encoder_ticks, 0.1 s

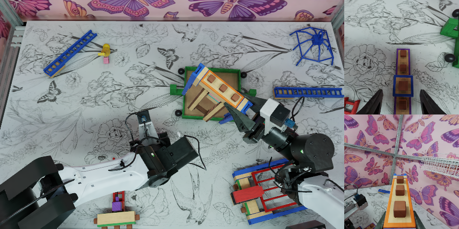R joints 12 72 17 72 -40 0, 293 -131 279, 58 78 24, 76 -62 18, 31. L joints -58 103 56 -28 -44 -68, 279 71 63, 68 20 -70, 27 -96 0, 54. Camera 3 2 866, 40 0 -92, 0 -100 0
2183,2865,2244,2870,1593,2052,31,1385,3219,2687,1734,1553,1275,54

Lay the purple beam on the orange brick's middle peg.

2183,2865,2244,2870,1593,2052,0,1405,3243,2678,1787,1569,1307,55
